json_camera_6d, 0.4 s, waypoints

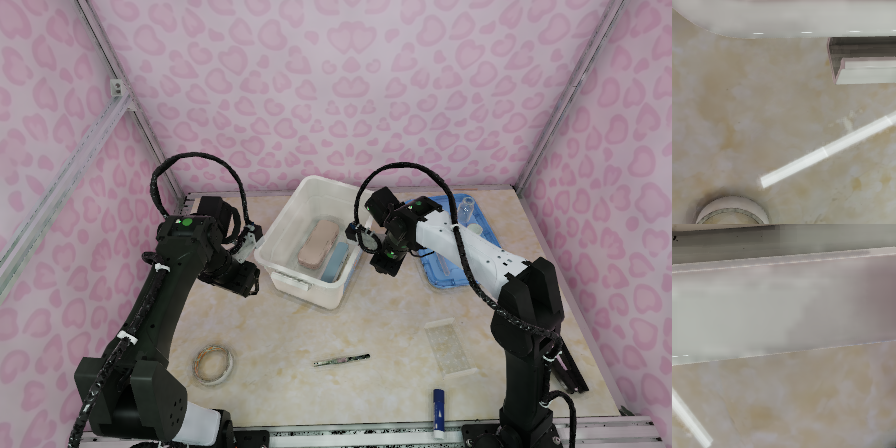R 114 102 881, -15 48 87, 47 -74 49, 25. L -201 136 778, 18 50 85, 91 24 -34, 54. Camera 885, -2 -63 -77
{"right": {"position": [0.114, 0.102, 0.881], "rotation": [-0.873, -0.474, 0.115, 0.465, -0.738, 0.488], "gripper": 0.025}, "left": {"position": [-0.201, 0.136, 0.778], "rotation": [0.377, -0.830, 0.410, 0.908, 0.244, -0.341], "gripper": 0.054}}

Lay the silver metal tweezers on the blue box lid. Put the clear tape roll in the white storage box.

{"right": {"position": [0.040, 0.221, 0.789], "rotation": [-0.998, -0.001, -0.058, -0.034, -0.798, 0.602], "gripper": 0.025}, "left": {"position": [-0.283, 0.247, 0.753], "rotation": [0.384, -0.818, 0.427, 0.915, 0.277, -0.292], "gripper": 0.054}}
